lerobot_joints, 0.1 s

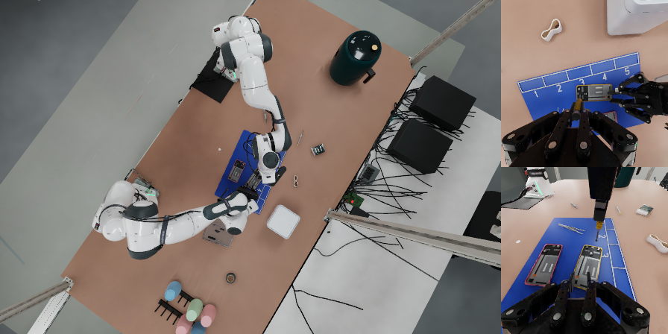R joints 6 36 27 -114 53 147 -121, 479 -93 45, -16 66 -73, 97 23 -1, 30. L joints -45 36 -1 -87 -2 125 -38, 495 21 129, -3 -4 -100, -10 -99 5, 15. Camera 513 -136 1423, -7 10 -99, 84 54 0
{"right_j1.pos": 5.5, "right_j2.pos": 36.2, "right_j3.pos": 27.2, "right_j4.pos": -114.0, "right_j5.pos": 52.8, "right_j6.pos": 146.6, "right_j7.pos": -121.2, "right_grip.pos": 34, "left_j1.pos": -45.3, "left_j2.pos": 36.4, "left_j3.pos": -0.7, "left_j4.pos": -87.4, "left_j5.pos": -2.4, "left_j6.pos": 124.7, "left_j7.pos": -38.3, "left_grip.pos": 16}

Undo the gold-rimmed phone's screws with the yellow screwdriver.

{"right_j1.pos": 4.9, "right_j2.pos": 38.0, "right_j3.pos": 27.9, "right_j4.pos": -112.4, "right_j5.pos": 53.1, "right_j6.pos": 145.6, "right_j7.pos": -123.1, "right_grip.pos": 33, "left_j1.pos": -47.3, "left_j2.pos": 39.8, "left_j3.pos": 1.2, "left_j4.pos": -83.7, "left_j5.pos": 0.1, "left_j6.pos": 123.6, "left_j7.pos": -42.9, "left_grip.pos": 0}
